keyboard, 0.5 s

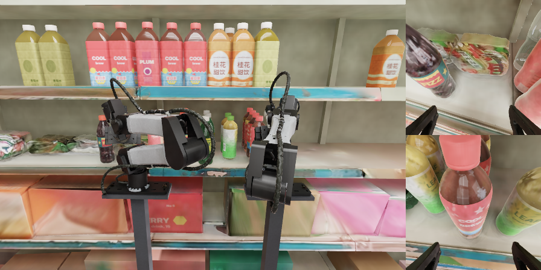R 255 260 839, -7 51 86, 100 -1 9, 86. L -317 264 856, -25 43 87, 97 5 25, 86. Camera 391, 0 28 96, 100 0 0

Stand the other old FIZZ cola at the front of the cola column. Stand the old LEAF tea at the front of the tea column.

R> d81 r9 w7 i13 e6 l2 L> a76 f27 s29 i6 q7 l4
